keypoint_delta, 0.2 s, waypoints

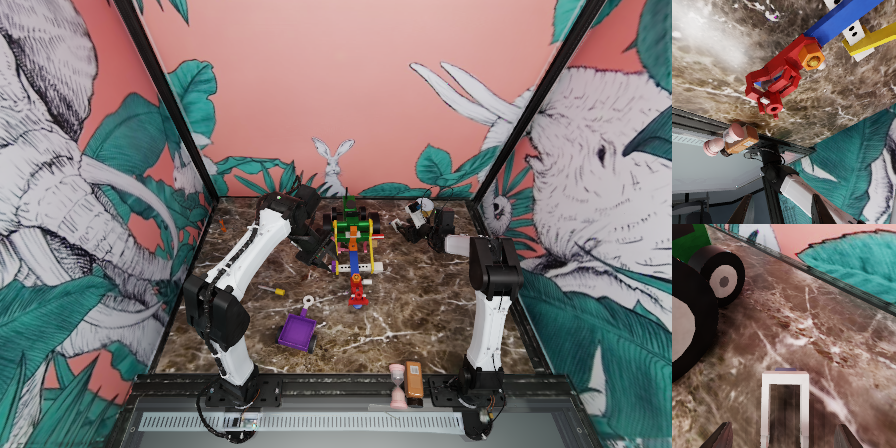R 283 831 680, -55 49 68, 78 -1 63, 55. L -1 646 388, 56 82 -13, 57 -27 78, 31. Camera 880, 1 77 63, 100 -2 0

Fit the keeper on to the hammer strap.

R500500500496500497504500503 L500505500497501495506494498
